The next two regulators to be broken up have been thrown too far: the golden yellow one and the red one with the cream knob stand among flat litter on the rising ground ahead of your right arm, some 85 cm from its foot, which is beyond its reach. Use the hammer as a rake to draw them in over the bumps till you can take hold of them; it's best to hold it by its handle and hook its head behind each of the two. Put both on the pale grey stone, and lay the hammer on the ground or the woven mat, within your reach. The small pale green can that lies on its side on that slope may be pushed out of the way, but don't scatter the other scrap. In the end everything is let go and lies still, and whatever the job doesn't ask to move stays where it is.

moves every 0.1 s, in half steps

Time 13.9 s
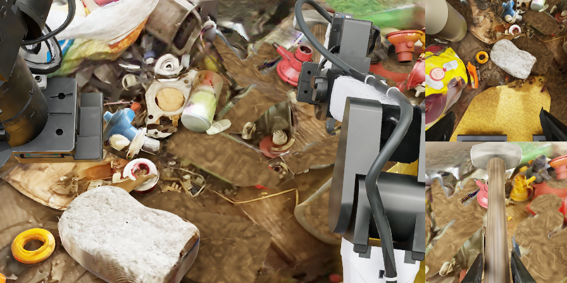C543 R556648449505555584599505490030 L462598349498588548600499506092

R523482508505512488490
R520490503503510490490
R516496499500508494490
R508502499
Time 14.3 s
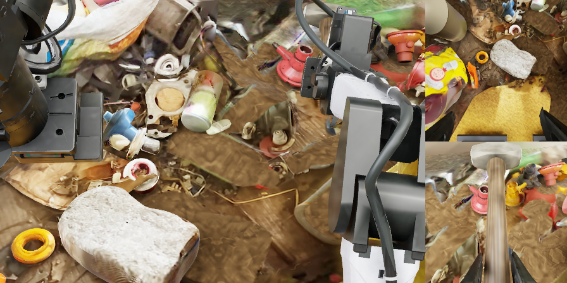C543 R559646450511553584599501486030 L462598349498588548600499506092

hold
hold
hold
hold
R503508510496496494490
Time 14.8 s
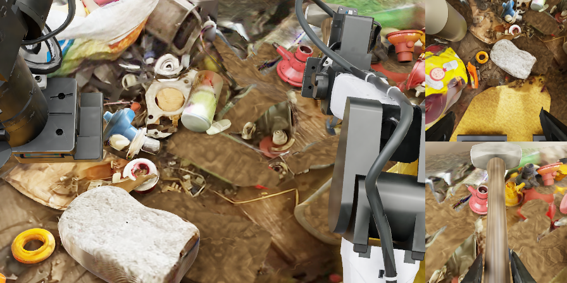C543 R559646450512553584599501485030 L462598349498588548600499506092

R511514521495494488490
R520524534490490475490
R529534540486486467490
R535540543485484463490
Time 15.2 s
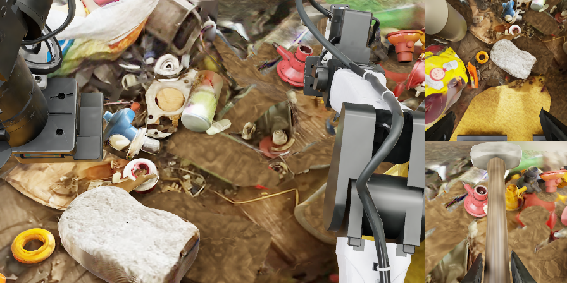C543 R562649456513555583599489492030 L462598349498588548600499506092

R535540541485484463490
R526524524488490473490
R517520517493492481490
R509514513497494488490
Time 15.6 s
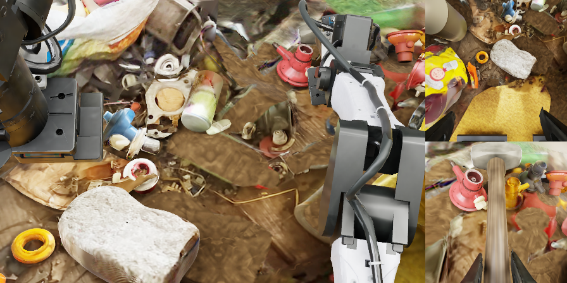C543 R566657461516559579597474500030 L462598349498588548600499506092

R505506514501496492490
R501510508
R500514502
R498516500
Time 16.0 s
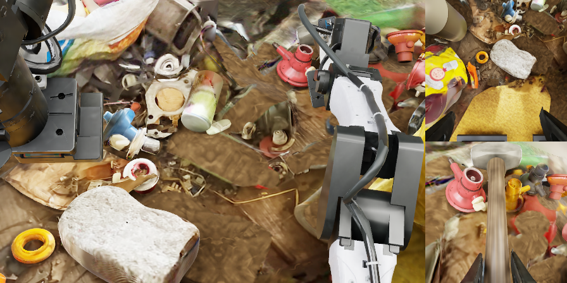C543 R567658463517558580595470501030 L462598349498588548600499506092

R496520500
R494522498
R494530494
R491538491496500506490
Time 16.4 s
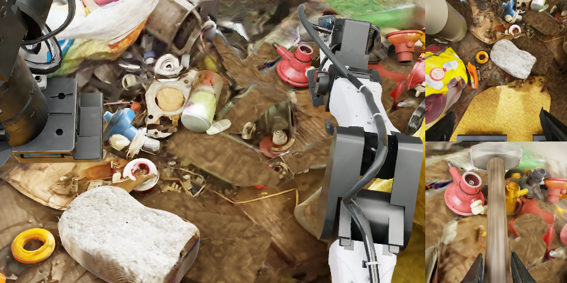C543 R567658464517555581595469500030 L462598349498588548600499506092

R491540489494500506490
R491544485490500505490
R489548483488500505490
R489548483488500505490
R489548483487500507490
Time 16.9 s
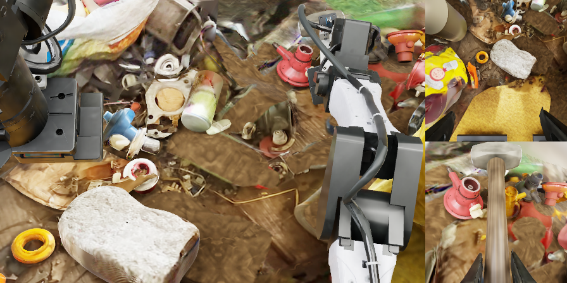C543 R567657464518554583595469500030 L462598349498588548600499506092

R489548483487500507490
R489542485489500507490
R491526489494500506490
R492506497
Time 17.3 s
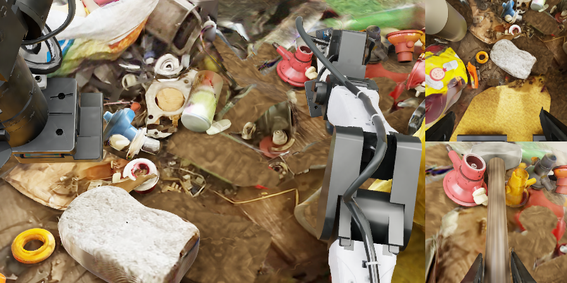C543 R567664462517559579595470502030 L462598349498588548600499506092

R496492502
R498486504
R498486504
R500486504
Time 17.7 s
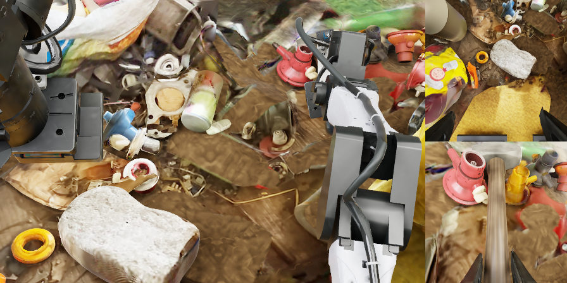C543 R567665461517560579596471501030 L462598349498588548600499506092

R500486504
R500486504
R500486504
R500486504
R500488504
R494486502
R490484499
R484482493502500502490
R481482487
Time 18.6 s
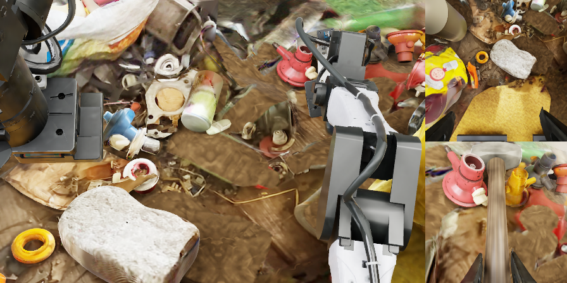C543 R567664462517558579596471500030 L462598349498588548600499506092

R474484478498502506490
R470472472
R466456467502500506490
R465456463
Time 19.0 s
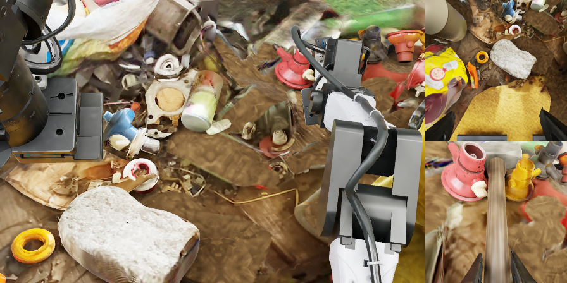C543 R565667458517560578597475499030 L462598349498588548600499506092

R463456459501498508490
R459458455501496512490
R453458450499496518490
R448460448498494522490
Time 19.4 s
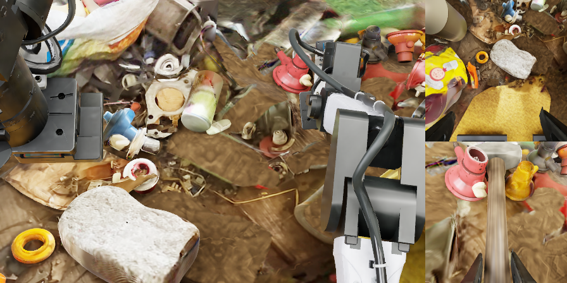C543 R563665453516561577598479497030 L462598349498588548600499506092

R442460446500494522490
R436462443500494524490
R432462441500492522490
R430462441498492522490
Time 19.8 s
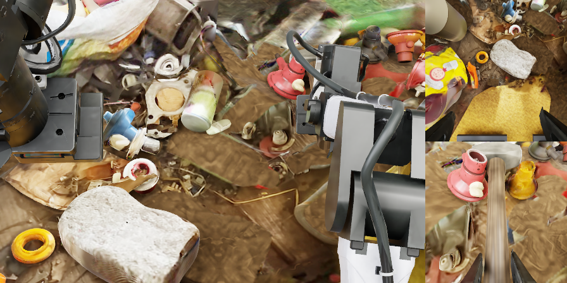C543 R558663444511563576599490494030 L462598349498588548600499506092

R430464441499492520490
R428466441501492518490
R430468441501490514490
R430470441501490512490
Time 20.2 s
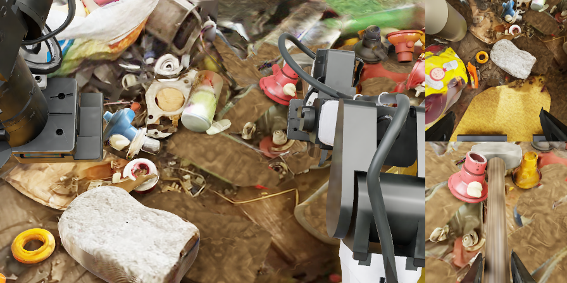C543 R553660436508564576600498491030 L462598349498588548600499506092

R432472443501488512490
R434476445501488510490
R443478458501488508490
R450482466500488504490
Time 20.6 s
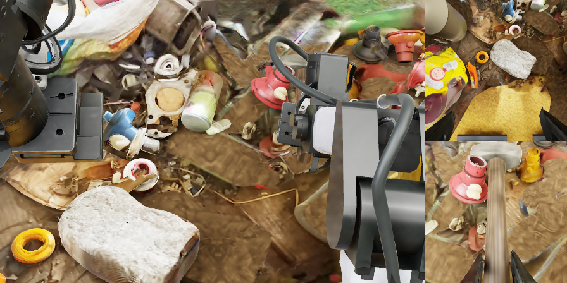C543 R548657430506564577599503489030 L462598349498588548600499506092

R465478483500488502490
R476474494500486500490
R486452503500488500490
R493428512500488500490
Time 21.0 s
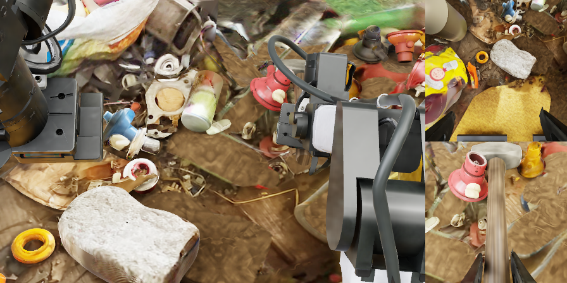C543 R548658429506567574599504489030 L462598349498588548600499506092

R502402534508490499490
R510382559518492497490
R516396583524496496490
R525430598525500494490
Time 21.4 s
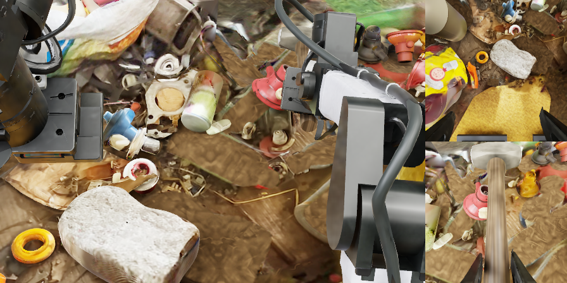C543 R548641437504561579599506490030 L462598349498588548600499506092

R528484586515504493490
R533544571502506494490
R536578559494508496490
R538580555494508496490
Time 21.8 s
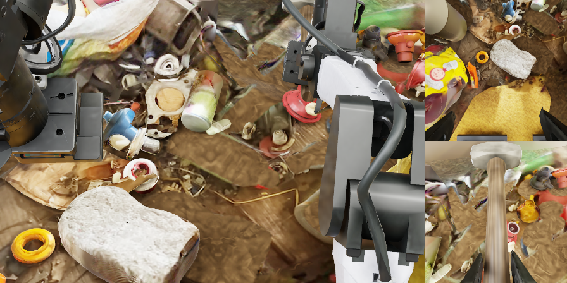C543 R549641450505555583599506490030 L462598349498588548600499506092

R539558549498510494490
R533524537502510494490
R532496534507508492490
R530484534509508493490
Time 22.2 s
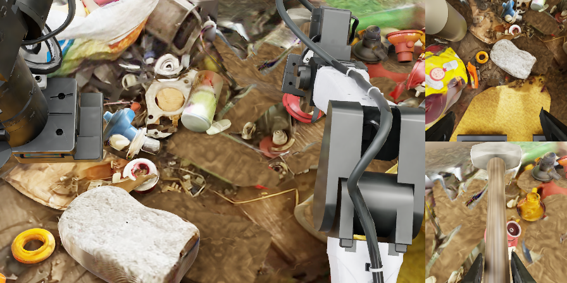C543 R551648454507557582599506488030 L462598349498588548600499506092

R530486532509508493490
R530500526505508492490
R530516522500508494490
R531526520500508494490
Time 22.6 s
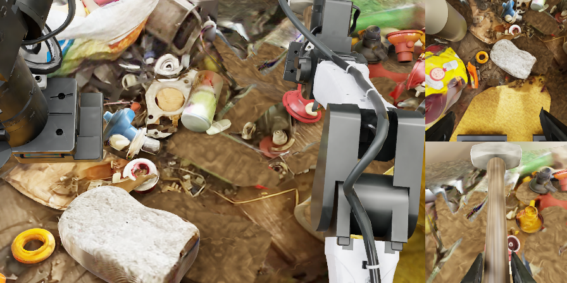C543 R552645458508553585599506487030 L462598349498588548600499506092

R529530518498508494490
R529526516498508494490
R527514514500506494490
R525504508500506494490
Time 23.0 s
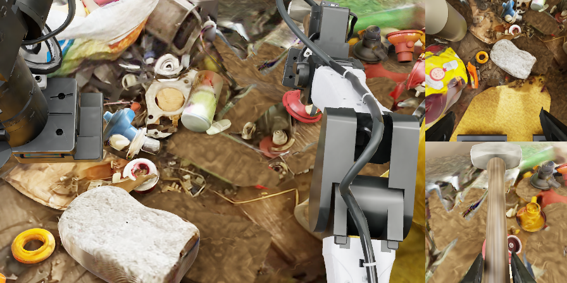C543 R553649460508554584599507486030 L462598349498588548600499506092

R525496508503506492490
R525496508503506492490
R525496508503506492490
R524498506500504494490
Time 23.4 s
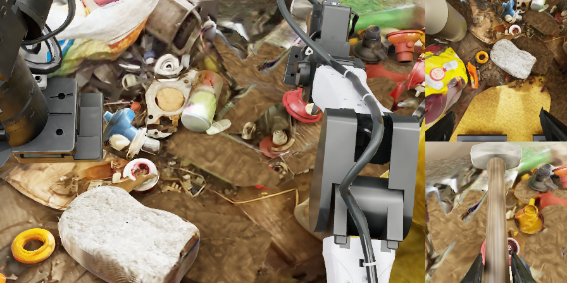C543 R553649460510553584599506485030 L462598349498588548600499506092

R518502501500504494490
R510508499
R502510498
R494510500
